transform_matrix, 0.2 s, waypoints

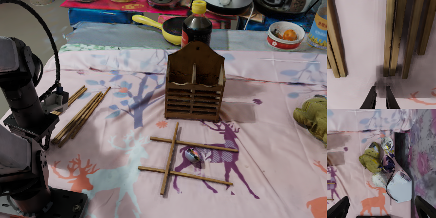R 278 -354 297, 43 0 -90, 1 -100 0, 93. L 135 368 20, -2 2 -100, -19 -98 -2, 17. Camera -238 1 554, 71 14 -69, 19 -98 0
right matrix: 0.901 0.011 0.433 0.278 0.011 -1.000 0.002 -0.354 0.433 0.003 -0.901 0.297; gripper: 0.093
left matrix: 0.981 -0.192 -0.016 0.135 -0.191 -0.981 0.019 0.368 -0.019 -0.016 -1.000 0.020; gripper: 0.017

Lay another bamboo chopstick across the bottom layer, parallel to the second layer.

right matrix: 0.901 0.011 0.434 0.278 0.012 -1.000 0.002 -0.354 0.434 0.003 -0.901 0.297
left matrix: 0.976 -0.219 0.011 0.140 -0.219 -0.976 0.002 0.364 0.011 -0.004 -1.000 0.016
